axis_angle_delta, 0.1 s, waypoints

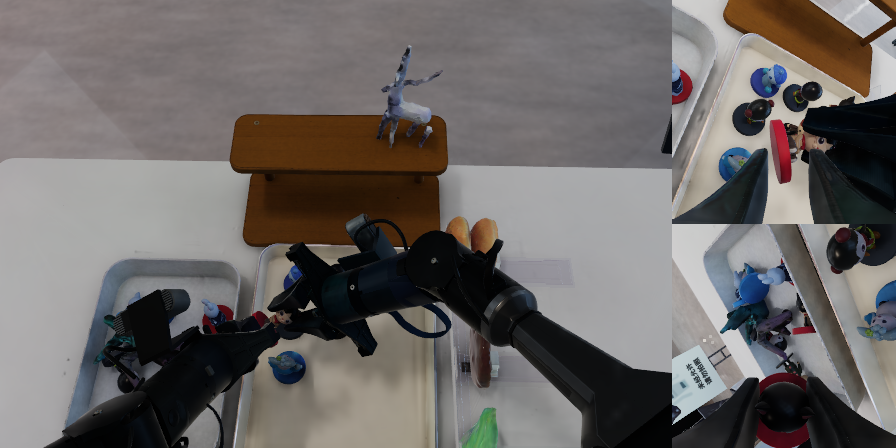R 322 92 152, 4 78 -62, -45 -54 -71, 23. L 278 136 193, 71 -22 -67, 22 -83 51, 21. Camera 5 -12 866, 52 7 -85, 6 -100 -4

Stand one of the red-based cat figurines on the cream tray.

right position: -1.1 0.5 -1.1; rotation: -0.71 -0.51 0.49 11.8; gripper: 0.0
left position: -0.3 2.0 0.4; rotation: 0.96 0.27 -0.12 5.2; gripper: 2.1
